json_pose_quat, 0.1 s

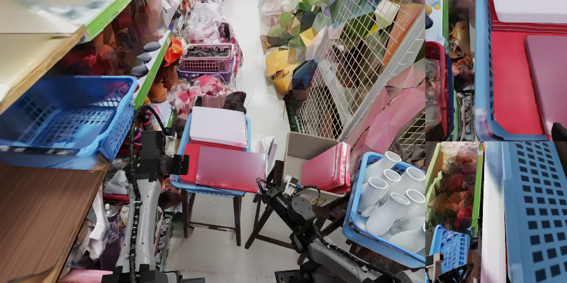R 301 -98 906, 88 48 -5, -4 -3 -100, 11. L 365 203 989, 64 -17 -75, -23 -97 2, 93. Camera -78 78 1603, 65 -2 -76, -7 -100 -3
{"right": {"position": [0.301, -0.098, 0.906], "rotation": [0.592, -0.623, 0.368, -0.355], "gripper": 0.011}, "left": {"position": [0.365, 0.203, 0.989], "rotation": [0.052, 0.930, -0.105, 0.348], "gripper": 0.093}}

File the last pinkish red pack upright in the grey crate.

{"right": {"position": [0.284, -0.112, 0.921], "rotation": [0.521, -0.709, 0.354, -0.317], "gripper": 0.000}, "left": {"position": [0.366, 0.209, 1.010], "rotation": [0.041, 0.919, -0.104, 0.378]}}
